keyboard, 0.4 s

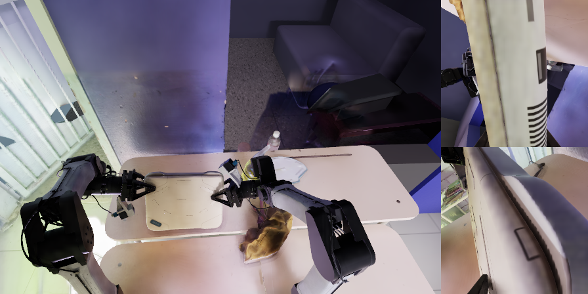R 0 688 424, -92 39 10, 26 38 89, 50. L -216 644 422, 92 32 21, -34 44 83, 41. Camera 800, 1 73 68, 100 -2 0

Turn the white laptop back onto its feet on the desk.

R> a2 f17 w3 k4 e12 j3 L> f10 w24 k9 q1 l1 x3
